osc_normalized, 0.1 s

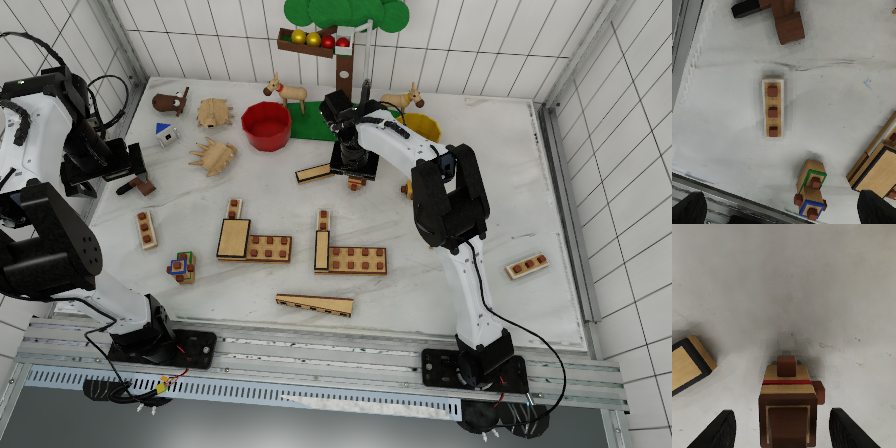R 428 -50 53, 26 -4 -96, -14 -99 0, 56. L 269 411 182, 6 4 -100, 46 -89 0, 92. Camera -147 -41 847, 48 3 -88, 7 -100 1

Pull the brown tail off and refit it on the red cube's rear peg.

[0.000, 0.005, 0.008, 0.005, -0.006, -0.004, -0.20, 0.000, 0.000, 0.000, 0.000, 0.000, 0.000, -1.00]
